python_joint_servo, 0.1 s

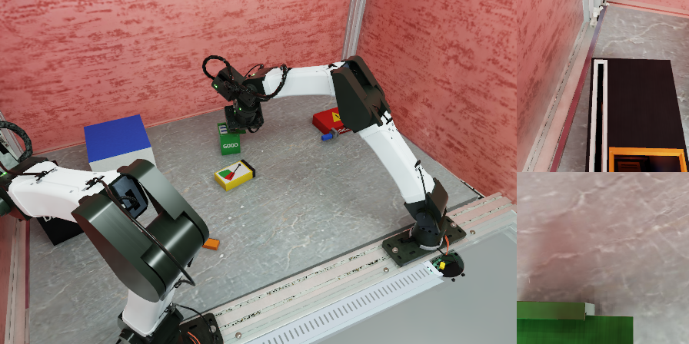R joints 33 135 116 -41 25 37, 517 -55 85, 60 -11 -79, -18 -98 0, 49. L joints 37 69 52 -16 22 14, 333 479 224, 84 17 -52, 20 -98 0, 40. Camera -322 261 701, 68 -30 -67, -41 -91 -1
right.servo_j([0.575, 2.355, 2.026, -0.723, 0.433, 0.642])
right.gripper.move(0.049)
left.servo_j([0.652, 1.207, 0.906, -0.283, 0.381, 0.245])
left.gripper.move(0.040)

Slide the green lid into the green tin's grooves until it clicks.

right.servo_j([0.586, 2.342, 2.117, -0.857, 0.467, 0.686])
right.gripper.move(0.050)
left.gripper.move(0.041)
